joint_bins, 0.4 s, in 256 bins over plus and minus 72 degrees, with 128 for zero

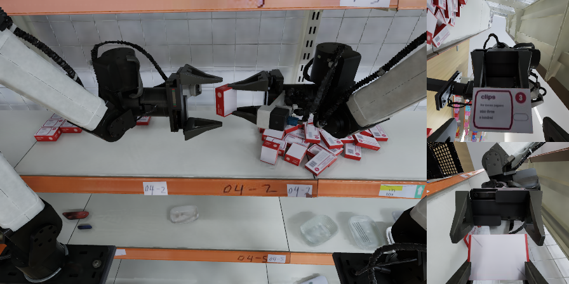R joints 26 91 32 56 -63 -80, 254 -21 198, 2 100 -2, 21 1 98, 47. L joints -28 91 31 59 63 -101, 238 14 199, -1 -100 0, 21 -1 98, 87. Camera -178 -6 473, 74 5 -67, 4 -100 -3

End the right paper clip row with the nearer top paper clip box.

128 128 128 128 128 128 100 128 128 128 128 128 128 234
